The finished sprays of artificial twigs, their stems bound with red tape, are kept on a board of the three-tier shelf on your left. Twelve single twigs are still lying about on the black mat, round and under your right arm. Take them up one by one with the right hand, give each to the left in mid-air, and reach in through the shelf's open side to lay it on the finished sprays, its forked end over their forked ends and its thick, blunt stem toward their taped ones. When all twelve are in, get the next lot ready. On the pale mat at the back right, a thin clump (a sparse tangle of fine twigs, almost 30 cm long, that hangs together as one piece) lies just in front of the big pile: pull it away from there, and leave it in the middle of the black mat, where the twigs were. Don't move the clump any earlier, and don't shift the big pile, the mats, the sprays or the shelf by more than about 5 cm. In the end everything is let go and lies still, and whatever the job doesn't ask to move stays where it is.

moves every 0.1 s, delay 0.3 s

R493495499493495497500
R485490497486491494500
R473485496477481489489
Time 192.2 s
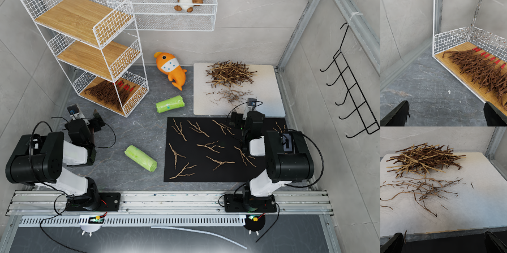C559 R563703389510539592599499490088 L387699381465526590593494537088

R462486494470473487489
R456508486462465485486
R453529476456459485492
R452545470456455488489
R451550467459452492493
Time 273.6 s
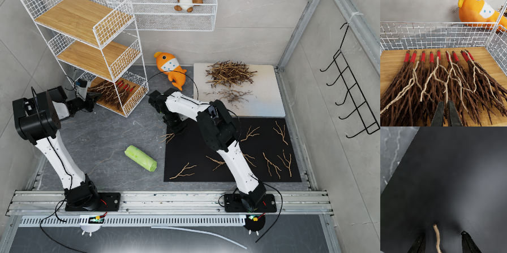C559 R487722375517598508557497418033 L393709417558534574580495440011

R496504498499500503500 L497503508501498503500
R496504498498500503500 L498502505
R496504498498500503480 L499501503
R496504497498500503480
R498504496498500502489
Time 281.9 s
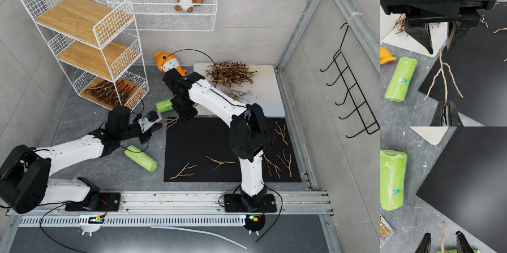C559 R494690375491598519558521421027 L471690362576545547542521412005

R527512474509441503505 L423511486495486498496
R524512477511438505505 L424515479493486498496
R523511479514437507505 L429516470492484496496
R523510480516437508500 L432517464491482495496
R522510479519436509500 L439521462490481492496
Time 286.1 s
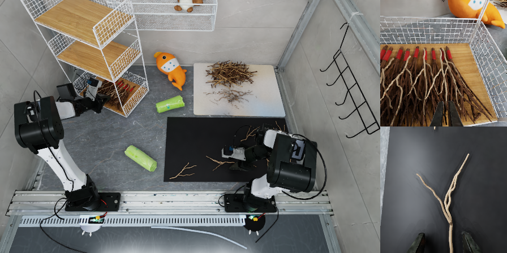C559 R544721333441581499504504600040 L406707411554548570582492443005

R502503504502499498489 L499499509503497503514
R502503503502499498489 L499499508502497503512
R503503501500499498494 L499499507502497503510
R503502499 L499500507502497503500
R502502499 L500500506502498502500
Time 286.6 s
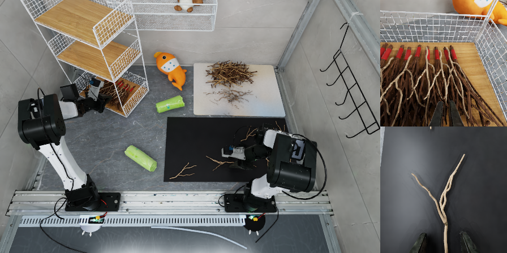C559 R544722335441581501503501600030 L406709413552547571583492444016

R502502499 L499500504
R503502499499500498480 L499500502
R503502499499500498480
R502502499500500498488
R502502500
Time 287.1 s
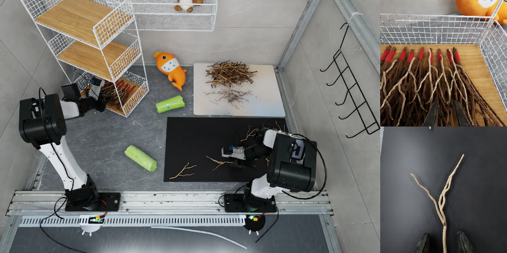C559 R543722335441581501503501600021 L405709414550547573584495446016

R502502500
R502502500
R502502500500500498490 L494494489
R502502500500500498490 L487488479
R502502501 L485478461501501500500
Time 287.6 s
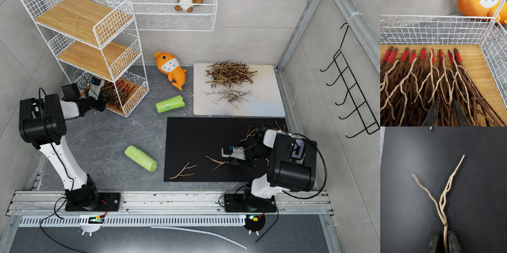C559 R543722335441581500503502600007 L405709415549547573584495446016

R502502501 L485467446502502501500
R501489502 L504461439506505502500
R501477502 L523463438508508502500
R493459506501499500496 L544473438508509502508
R484443510500499503496 L556480440508510503508
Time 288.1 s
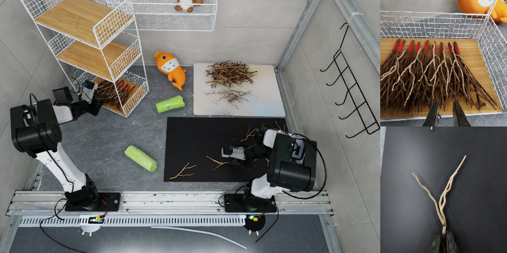C559 R543722334441581500503502600004 L400702403547547575586498448016

R464441515499498507496 L563483442509509503508
R451447517497497510496 L560483446511506504500
R439460521495497512496 L554486448510502504505
R433467527496498514496 L551489451509500504500
R429472534497498515496 L549494452507498503505
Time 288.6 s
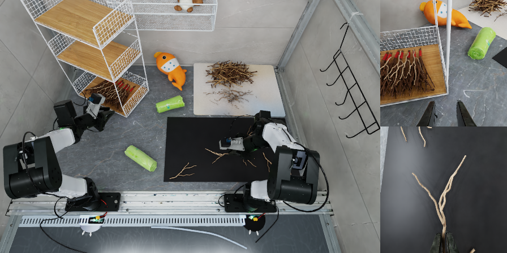C559 R538707342446584502493494600004 L422693378555540573577508437027

R427472539500498516496 L546500452505496503500
R426470543501498517496 L542507453502493503500
R425469543502497517496 L537511456500490503500
R427468542502496517496 L523513468499487504500
R428469539502495517496 L510514481499484504500
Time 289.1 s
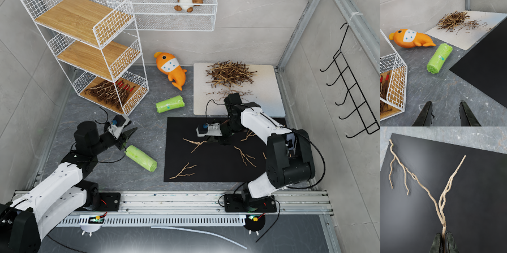C559 R511701355440580495483493598004 L454685352566529570566522428032

R439471531501496516496 L492512499500482504500
R449473524500496514496 L485510507500484503500
R468477512499497512496 L483506510500487501500
R480480505498498510496 L487505507500491500500
R488482499497498509496 L490505504500495501500
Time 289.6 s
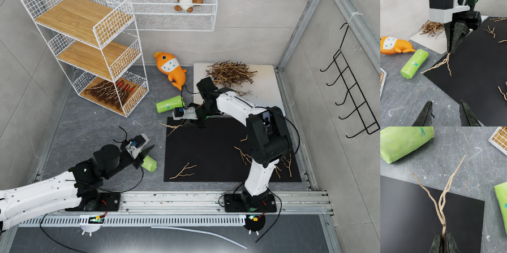C559 R490697369434575495478487597004 L462687342562531572568525431032

R490483498497498508496 L492505503500496501500
R490483498497498508496 L494505501
R490483498497498508496 L496504501
R491486497497498507496 L498502500
R494491496497499506496
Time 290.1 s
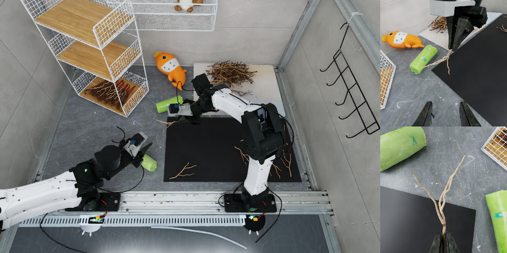C559 R487696371432573496478485596004 L460688344557531576573525436032

R497496496497499504496
R499498497
hold
hold
R502501500
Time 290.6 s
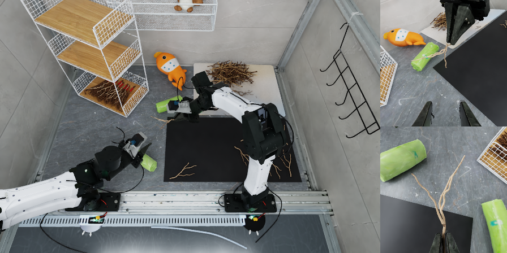C559 R485692370427568493478486596004 L459689344555532577573525437032

R502502500
R502502500
R501502500
R501502500
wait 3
L507502508501499499500
L513504515502497499500
L522503526503495498500
L526498534504494497500
L526483535507495492500
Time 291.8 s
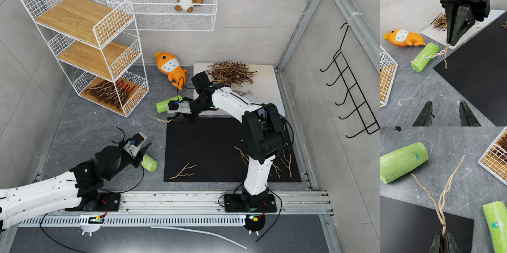C559 R484692370427568493478487597004 L461690345555533577573526437032

L525470534509497489500
L523465530510498488500
L521473525508500491500
L515481516506501494500
L510485510505501495500
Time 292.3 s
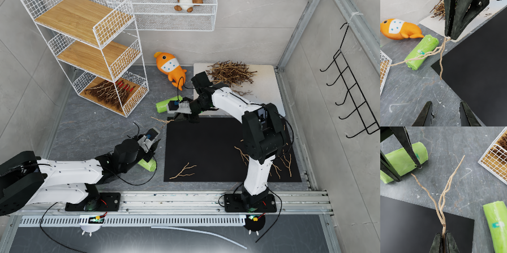C559 R484692370427568493478487597004 L468695356549536580576527441032

L507486506504501496500
L506488505503501497500
L506490504503501498500
L506490504503501498500
L505492504502501498500
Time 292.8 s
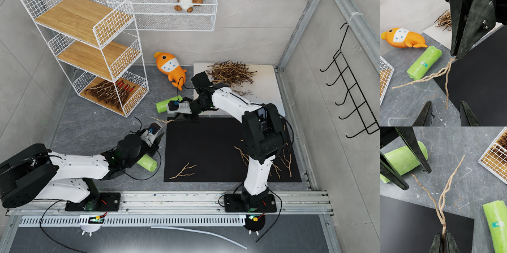C559 R485692370427568493478487597004 L470694359549533581577526442032

L503495502
L501497501
hold
hold
hold
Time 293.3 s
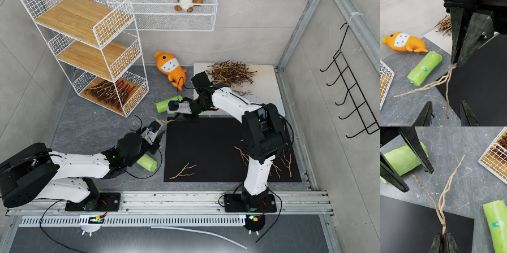C559 R485692370427568493478486597004 L471691360551530581577526442032

L500500500500500500468
L500500500500500500468
L500500500500500500487
hold
hold
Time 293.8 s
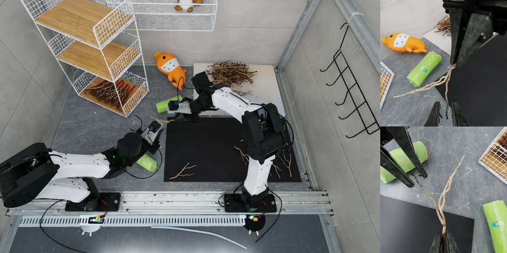C559 R485692370427568493478486597004 L471691360551530581577526442004

hold
hold
hold
R500500500500500500524
R500500500500500500524
R500500500500500499518
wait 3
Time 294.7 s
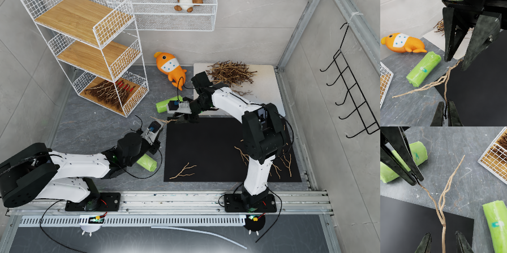C559 R485692370427568493478486597026 L471691360551530581577526442004

R511490499
R521482499
R522482486500499498505 L489501493500498500497
R520482474501498497505 L478501485499497500497
R509494451501495494511 L453505485497490500497
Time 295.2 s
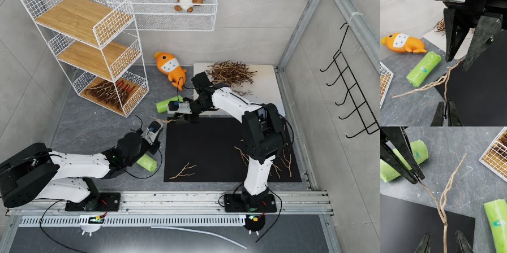C559 R488693370429570492479490597027 L471691360551530581577526442004

R503512433500494490509 L433513488494484501497
R497526423498494487513 L418524494490477501497
R496531423498496485508 L412532497487474502497
R496528431500498486512 L412538493484472502497
R496527435501500487508 L414542489482472502497
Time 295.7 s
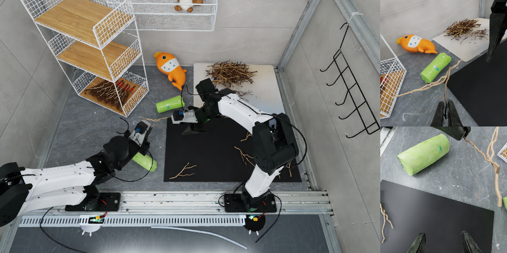C559 R491695350437576485471494595043 L455685357543523587585521453004

R496522448502502489509 L416546489481471500497
R496518460502503492505 L418549491480470497497
R495508483502505496500 L427551505479474495497
R496501497502505499500 L437544518482479492497
R496496505503505501500 L447533533488488491497
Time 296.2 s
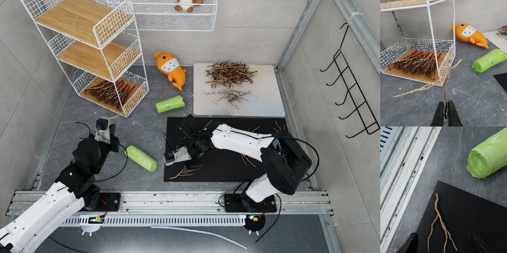C559 R491707320455586478462503592058 L418686358503526597599512494004

R497495504503503502500 L455513545498495490497
R497495503502502502500 L466487548509501492497
R497495502502501502500 L474469548516505496497
R498496501 L489467534516507500497
R498497500 L500476519512507501497
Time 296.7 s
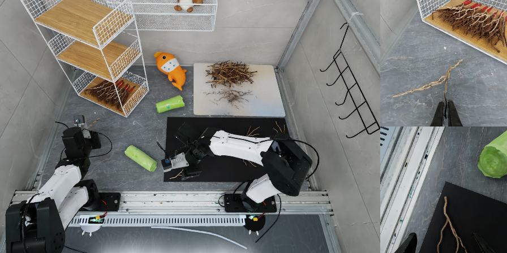C559 R490709319456588481466503594058 L390707366479555581597504522004

L507488508506506501497
L506495503503504500497
L504498501501503500497
L504499501
L503500500
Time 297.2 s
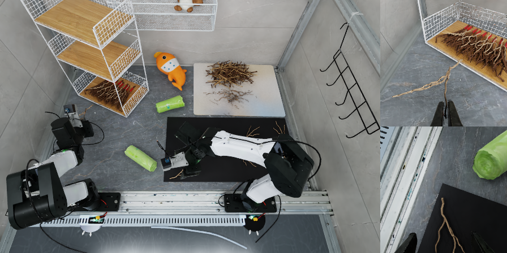C559 R490708320455587483466501594058 L387699374483544588598501518004

hold
hold
hold
hold
R496507498502503491479
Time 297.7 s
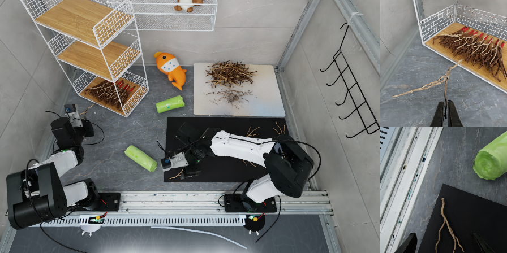C559 R490708320455587483466501594058 L388698375485543589599501516004

R492513496505505481479
R488524495508508472488 L501502513500500501497
R488531499511511467500 L503503527500501502497
R497534504509512474500 L504504550501502505497
R504531507507510482500 L503498568503502507497
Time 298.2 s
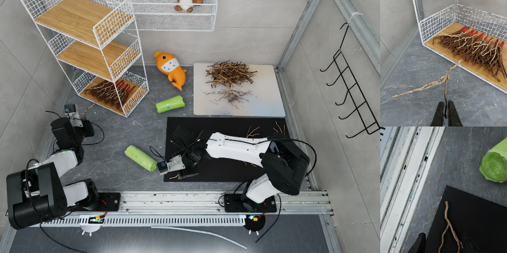C559 R485712316470594487466502594038 L388699376486544589599501515004

R508522509505508490500 L502493581506501510497
R505517508503505495500 L501492584507501510497
R504513506502503497500 L502497578506500510497
R504510504501502497500 L502504570504500509497
R504508503500502497500 L503512549502499507497
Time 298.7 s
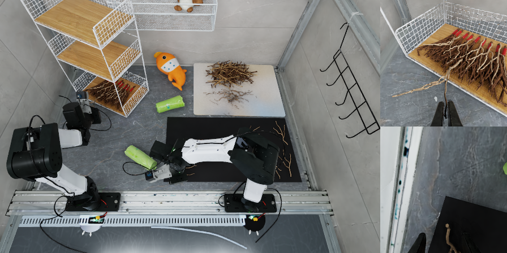C559 R484720317486599495474501597038 L391702400489543589599506509004

R503507502500502497500 L503517533501498505497
R503507502 L502519517500498503497
R504506502 L502517513500498502497
R503505502500501498492 L500511509
R502503501500500499492 L500505507
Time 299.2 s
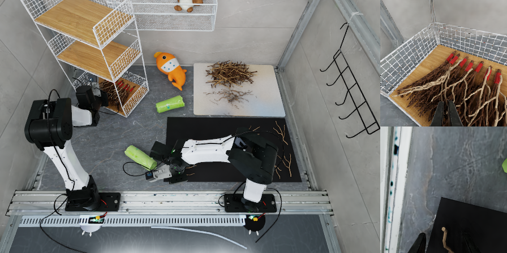C559 R485722317486599496475500597038 L393706420488539591599513507004

R502503500499500499495 L500503504
R502503500 L500503503
R502503500 L500504503
R502503500 L500505503
R502503500500500499479 L500505502499498501514
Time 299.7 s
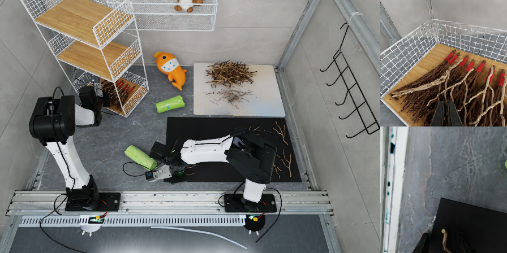C559 R485722317487599496475500597030 L393708422488538592599514507004

R502503500500500499479 L500504501499499500513
R503503500500500499489 L499502500499499500510
R503503500
R503502500
R503502500 L500502499
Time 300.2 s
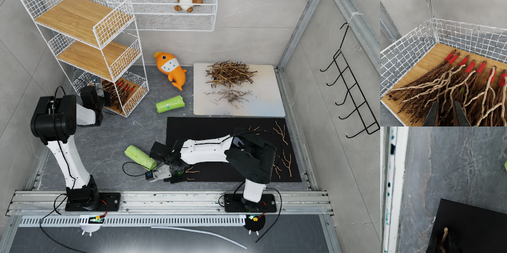C559 R484722317487599496475500597010 L394708423486538591599515509016

R503502500500500499490 L500503499
R503502499500500499490 L500503499
R503502499500499499492 L500502499
R503501499500499499494 L500502499
R503501499500499499494 L500502499
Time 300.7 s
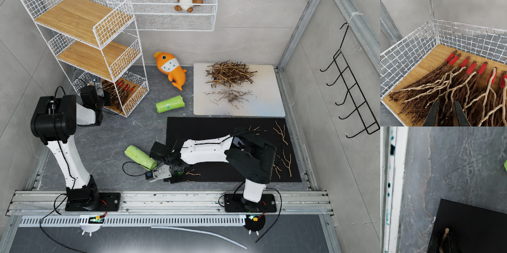C559 R484722317487599496476501597007 L393708423486538591598515509016

R503501499500499499494
R503501499 L502496487
R503501499 L504490475
R503488500499501499494 L509481453499502500500
R503475501 L513466440500504501500
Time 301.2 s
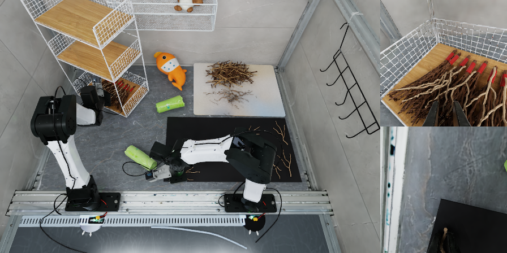C559 R484722317487599496476501597007 L393709422486539591598515509016

R502457510499513499494 L522459434499510502500
R498439519499525500494 L529462432496517503500
R495436528500538502494 L540476430491526504507
R498441532500546502494 L548489428487534504507
R503456531499551501494 L557501428486538504508
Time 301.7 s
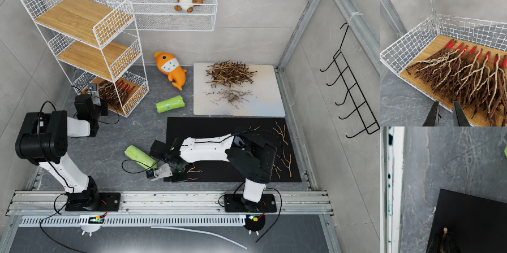C559 R486717320491600496485503599007 L397698400490540591599517504016

R505465531499554501494 L563509427486540503505
R503471532499555502494 L570515429489539502506
R500476533499556503494 L574515431491538501500
R499478535499556504494 L576514435495535500505
R498478536500556505494 L573511439498532500500
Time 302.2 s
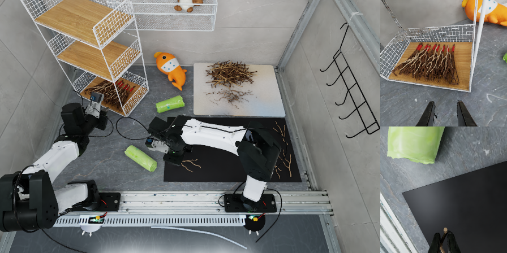C559 R485704333490599502543503590007 L416688377523546586591522465028

R497477536501557506494 L570509444501528499500
R497476537502557506494 L565508450502523498500
R497476537502557507494 L550506462503515498500
R498476538502557507494 L536503473504509497500
R498476538502557508494 L516498490504502496500
